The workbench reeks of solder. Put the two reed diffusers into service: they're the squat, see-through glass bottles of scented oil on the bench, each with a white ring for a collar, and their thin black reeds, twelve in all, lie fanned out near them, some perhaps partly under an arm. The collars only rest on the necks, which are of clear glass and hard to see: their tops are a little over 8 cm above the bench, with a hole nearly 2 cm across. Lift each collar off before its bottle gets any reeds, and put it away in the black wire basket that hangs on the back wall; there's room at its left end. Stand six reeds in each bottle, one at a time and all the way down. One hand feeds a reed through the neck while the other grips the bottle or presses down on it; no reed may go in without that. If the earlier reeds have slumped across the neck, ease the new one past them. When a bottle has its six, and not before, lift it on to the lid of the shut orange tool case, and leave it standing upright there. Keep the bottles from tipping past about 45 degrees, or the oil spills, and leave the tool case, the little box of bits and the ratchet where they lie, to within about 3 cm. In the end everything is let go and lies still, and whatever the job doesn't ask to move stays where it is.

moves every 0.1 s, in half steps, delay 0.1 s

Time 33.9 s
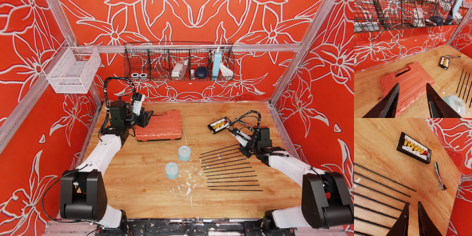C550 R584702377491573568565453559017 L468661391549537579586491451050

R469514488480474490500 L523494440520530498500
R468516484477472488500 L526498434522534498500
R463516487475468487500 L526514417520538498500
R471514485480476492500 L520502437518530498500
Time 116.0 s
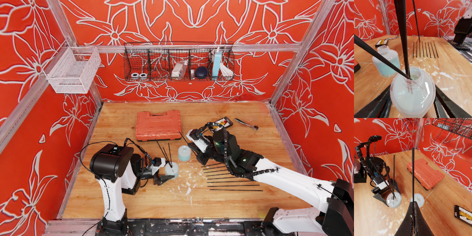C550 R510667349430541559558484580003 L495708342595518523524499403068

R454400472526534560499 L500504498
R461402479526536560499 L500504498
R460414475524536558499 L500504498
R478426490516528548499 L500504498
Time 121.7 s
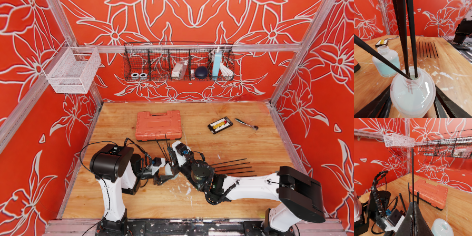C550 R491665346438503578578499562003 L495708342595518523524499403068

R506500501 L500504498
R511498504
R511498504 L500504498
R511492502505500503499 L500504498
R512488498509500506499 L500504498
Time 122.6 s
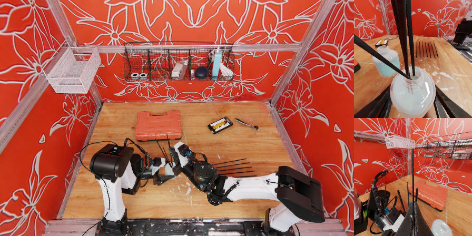C550 R492665346437499577577498563003 L495708342595518523524499403068

R502514502
R502520502 L500504498
R502520502 L500504498
R502516502 L500504498
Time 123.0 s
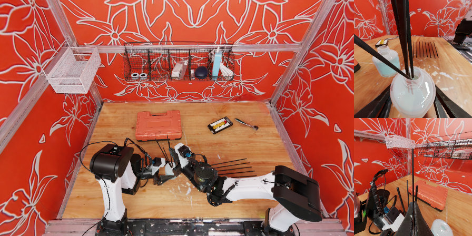C550 R492667346437499577577498563003 L495708342595518523524499403068

R500516502 L500504498
R500510500 L500504498
R500512500 L500504498
R502512500 L500504498
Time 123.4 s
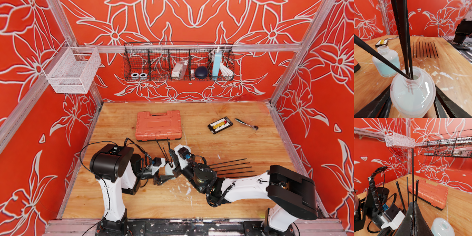C550 R492670346437499577577498563003 L495708342595518523524499403068

R502516500 L500504498
R500518498 L500504498
R500518498 L500504498
R500516498 L500504498
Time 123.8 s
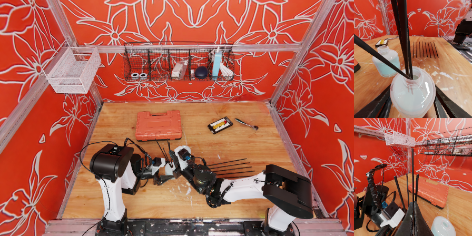C550 R492672346437499577577498563003 L495708342595518523524499403068

R500510500 L500504498
R500510498 L500504498
R500512498 L500504498
R500516498 L500504498
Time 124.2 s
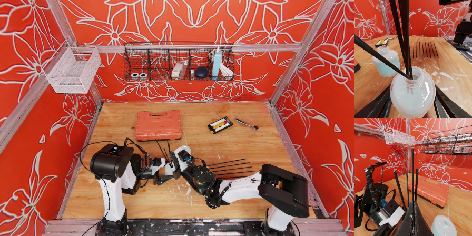C550 R492674346437498577577497563003 L495708342595518523524499403068

R500520500 L500504498
R502518500 L500504498
R502516498 L500504498
R500510498 L500504498
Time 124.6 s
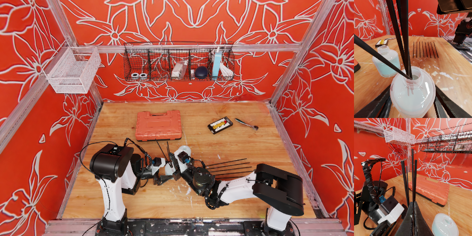C550 R492678346437499577577497563003 L495708342595518523524499403068

R500510500 L500504498
R500512500
R500514498 L500504498
R500512498 L500504498
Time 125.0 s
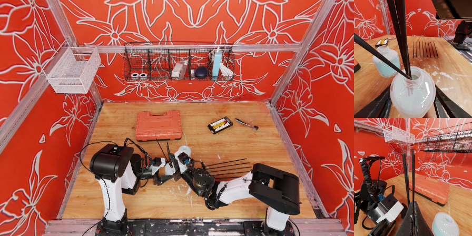C550 R492679346437498578578497563003 L495708342595518523524499403068

R500508498 L500504498
L500504498
L500504498
L500504498
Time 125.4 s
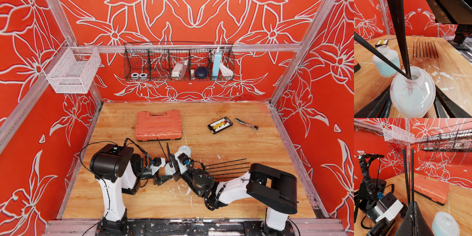C550 R492680346437498578578497563003 L495708342595518523524499403068

hold
hold
L500504498
L500504498
L500504498
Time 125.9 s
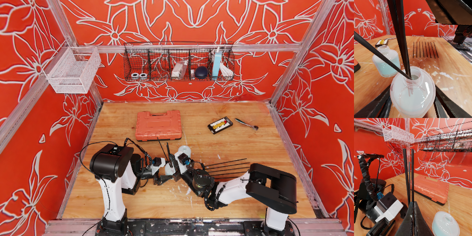C550 R492680346438498578578497562003 L495708342595518523524499403068

L500504498
L500504498
R500500500498500500515 L500504498
R500500500498500500515 L500504498
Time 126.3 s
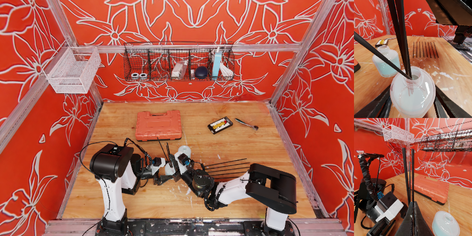C550 R492680346438498578578497562004 L495708342595518523524499403068

R500500500500500500511
L500504498
L500504498
L500504498
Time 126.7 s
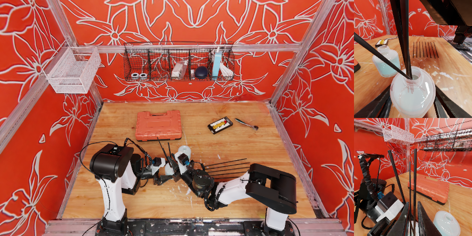C550 R492680346438498578578498562016 L495708342595518523524499403068

R522498479499498496500 L500504498
R542498457499498494500 L500504498
R542492457 L500504498
R549484472496492489500 L500504498
R559494490491488477500 L500504498
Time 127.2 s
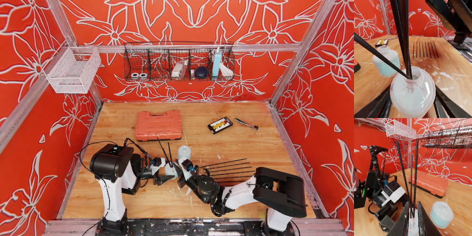C550 R498682340436502577577496564016 L495708342595518523524499403068

R566514501487482464500
R559528511485476456500 L500504498
R547550511482472449500 L500504498
R544566504478466441500 L500504498
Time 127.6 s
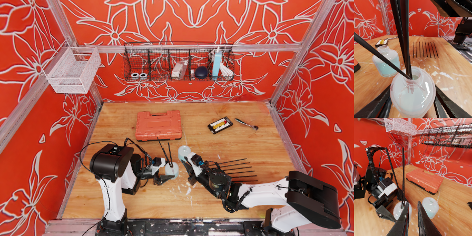C550 R509681343433515573572489569016 L495708342595518523524499403068

R543568500478464441500 L500504498
R543556500478464443500 L500504498
R540540498481462447500 L500504498
R542534498482462449500 L500504498
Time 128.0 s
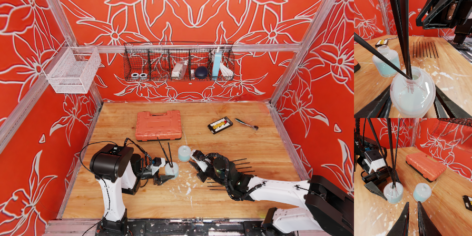C550 R517690345433539563561481577016 L495708342595518523524499403068

R544534497480462451500 L500504498
R548536495480462451500 L500504498
R550536494480462451500 L500504498
R550542494478462449500 L500504498
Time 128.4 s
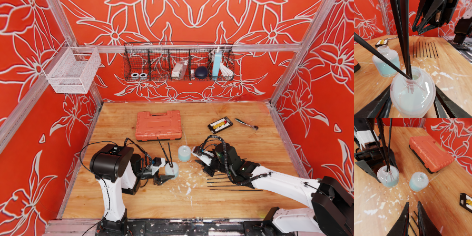C550 R524693349437559551546475585016 L495708342595518523524499403068

R554546493476462450500 L500504498
R555544491476462450500 L500504498
R559540490476464452500
R559536490476464452500 L500504498
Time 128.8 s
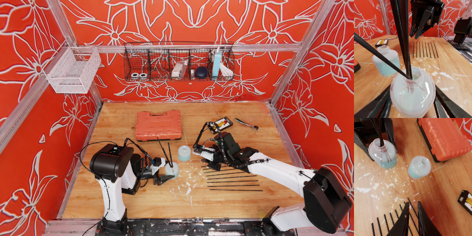C550 R533700352451580535526475593016 L495708342595518523524499403068

R562536492476464452500 L500504498
R564534493474464452500 L500504498
R568534495476466452500 L500504498
R572534494476468450500 L500504498
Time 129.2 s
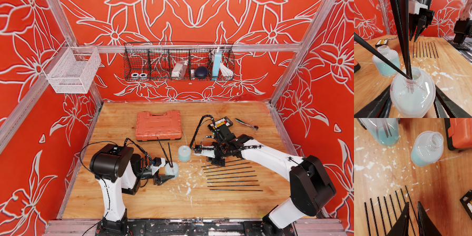C550 R540704354464591522509480598016 L495708342595518523524499403068

R574534493476468450500 L500504498
R572532494476470452500 L500504498
R559522490480476461500 L500504498
R550522486484482471500
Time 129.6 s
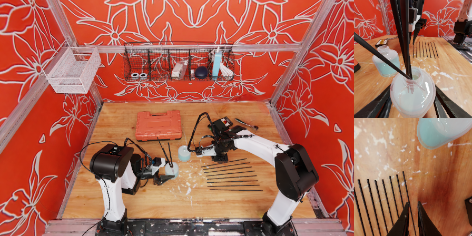C550 R548710358485598510492489599016 L495708342595518523524499403068

R540520484486486478500
R534522487486488482500 L500504498
R529520490487490484500 L500504498
R525516493489492488500 L500504498
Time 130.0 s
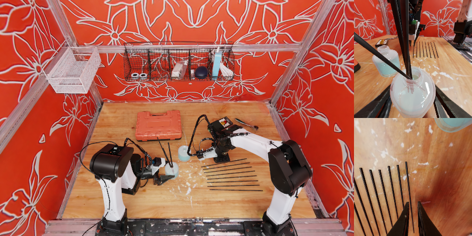C550 R551713357492599506486492599016 L495708342595518523524499403068

R523512493490494490500 L500504498
R523510493490494490500 L500504498
R523512493490494490500
R521510494492494491500 L500504498
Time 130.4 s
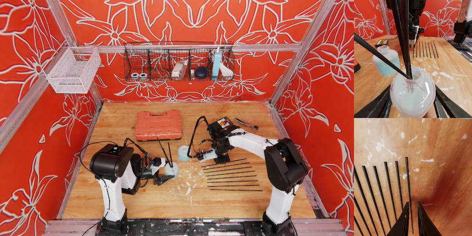C550 R553717358496600505484495599016 L495708342595518523524499403068

R517504493493496493500
R515500493493496495500
R515500491493498495500 L500504498
R513500491491498496500
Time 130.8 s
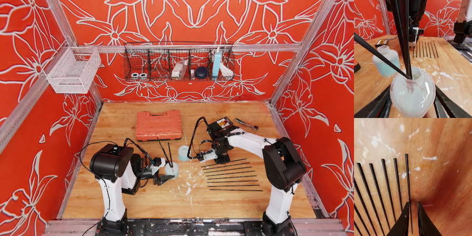C550 R554717358498600505483495598016 L495708342595518523524499403068

R513498491491498498500
R513498491491498498500
R510496490493498497500 L500504498
R506498491493498497500 L500504498
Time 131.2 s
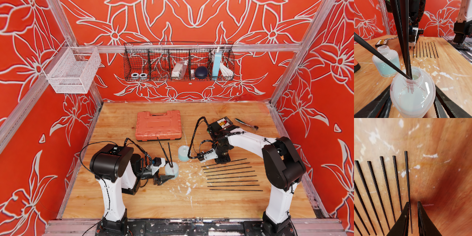C550 R555717358499600504482496598016 L495708342595518523524499403068

R502498491 L500504498
R501500494 L500504498
R501500496 L500504498
hold
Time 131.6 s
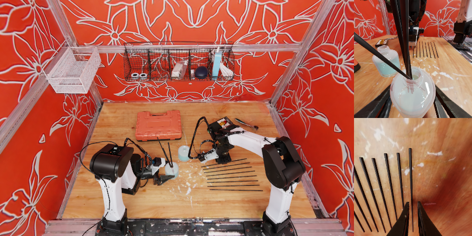C550 R556717357500600501481499598016 L495708342595518523524499403068

L500504498
hold
R498506500
R498512498
R498518498 L500504498
R498524498
R498522498 L500504498
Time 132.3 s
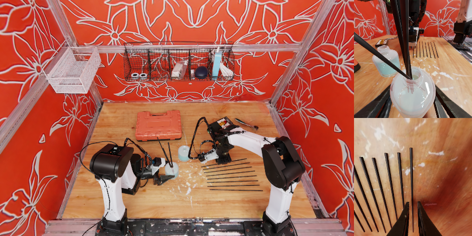C550 R556717357500600501481499598016 L495708342595518523524499403068

R500518498
R498512498
R498510498 L500504498
R498510498 L500504498
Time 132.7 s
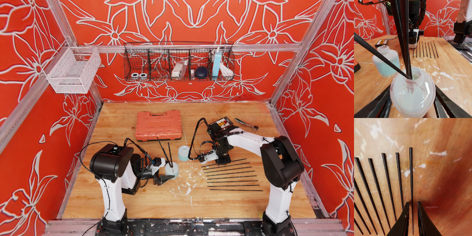C550 R556719357500600501481499598016 L495708342595518523524499403068

R500508498 L500504498
R500506498 L500504498
R498504498 L500504498
L500504498
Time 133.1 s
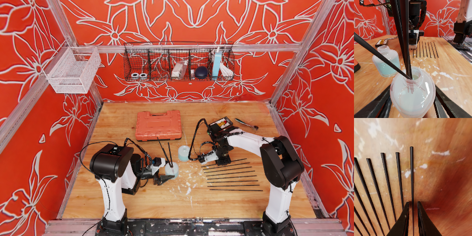C550 R556720357500600501481499598016 L495708342595518523524499403068

L500504498
hold
R498502500500500502484 L500504498
R498502500500500502484 L500504498
L500504498
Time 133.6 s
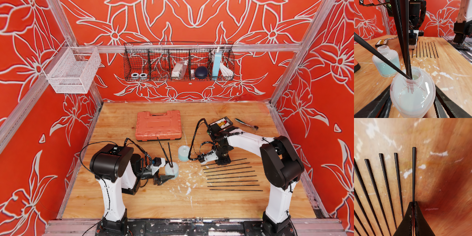C550 R556720357500600502481498598004 L495708342595518523524499403068

L500504498
hold
L500504498
hold
L500504498
R501480496499500496499 L500504498
R502460498500500492499 L500504498
R502422498501500494499 L500504498
R502384502502500498499
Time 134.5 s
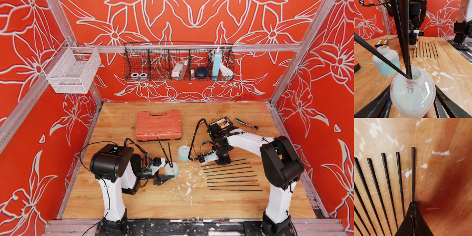C550 R556719357501600500481500598002 L495708342595518523524499403068

R483370507509508513499 L500504498
R469368506514516528499 L500504498
R458376504516524538499 L500504498
R450382506515528544499
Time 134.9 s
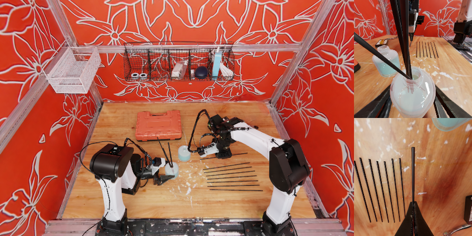C550 R551702358491599505485494599002 L495708342595518523524499403068

R447384509518530547499 L500504498
R445384511518530549499 L500504498
R444382515523530553499 L500504498
R440382516523530553499 L500504498
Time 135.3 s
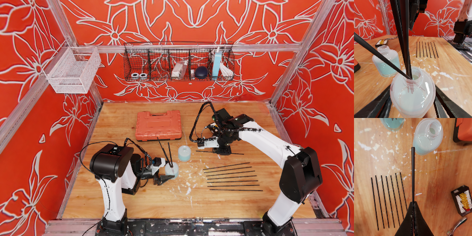C550 R545692358475596511498488599002 L495708342595518523524499403068

R442386514523532555499
R443392509523532555499 L500504498
R440398504523530555499 L500504498
R435396503523530557499 L500504498
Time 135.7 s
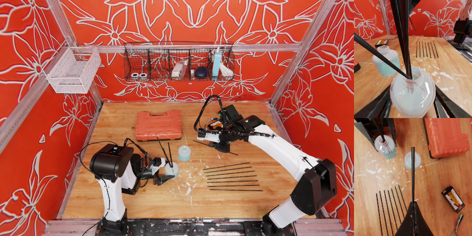C550 R539680358457587524516481597002 L495708342595518523524499403068

R433396503526530558499 L500504498
R433396503526532560499
R431398500528532560499 L500504498
R429396500529534562499 L500504498
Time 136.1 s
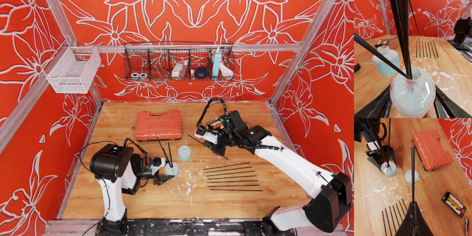C550 R530673355442573536532480593002 L495708342595518523524499403068

R429400500531536561499 L500504498
R429400502531540563499 L500504498
R431400500533542563499 L500504498
R433396499534544567499 L500504498
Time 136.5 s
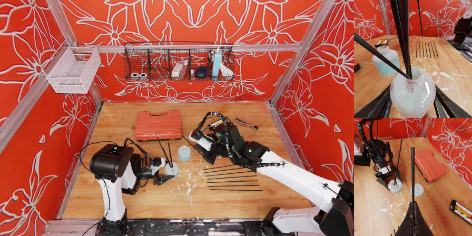C550 R516669348432556548547482587002 L495708342595518523524499403068

R436394498534546569499 L500504498
R442392497533548573499 L500504498
R446392494533548575499 L500504498
R453398497529546574499 L500504498
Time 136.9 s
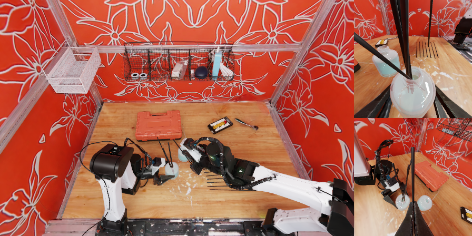C550 R505667341429538560558483580002 L495708342595518523524499403068

R471410506523540563499 L500504498
R480422524519536553499 L500504498
R487426537515530546499
R485438536512524540499 L500504498
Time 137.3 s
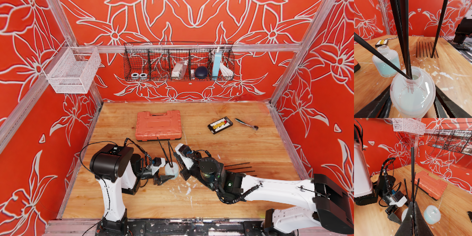C550 R497664340432520570570488571002 L495708342595518523524499403068

R485444527509518535499 L500504498
R488440523509516533499 L500504498
R487436519511514533499 L500504498
R487436517510512531499
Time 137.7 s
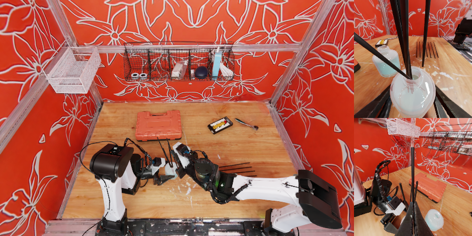C550 R495666343435515574574490567002 L495708342595518523524499403068

R485436517510512531499 L500504498
R485442515507510527499 L500504498
R486444513507510525499
R492444510507508523499 L500504498
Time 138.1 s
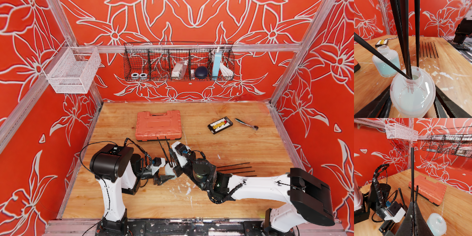C550 R493666344436511576576492565002 L495708342595518523524499403068

R495446507504508522499 L500504498
R495446507504506522499
R495446505504506522499 L500504498
R495446505504506522499 L500504498
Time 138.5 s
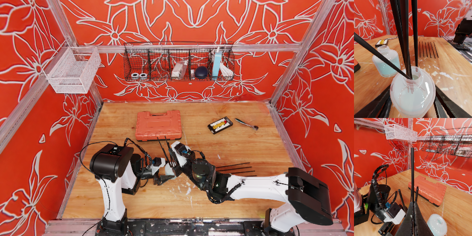C550 R492666345437510577576492564002 L495708342595518523524499403068

R495448503504504522499
R496450503504502520499 L500504498
R496456499505500517499 L500504498
R493462497505498515499 L500504498
